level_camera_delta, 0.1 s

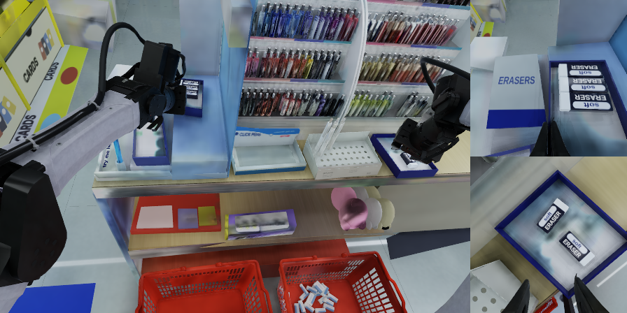R 487 487 473, 21 89 41, 83 5 -55, 43. L -116 452 562, 1 59 81, 100 0 -1, 2. Camera 553, 8 76 65, 99 -11 0

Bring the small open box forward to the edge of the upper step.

R516496500499547500509 L501476501504501499498
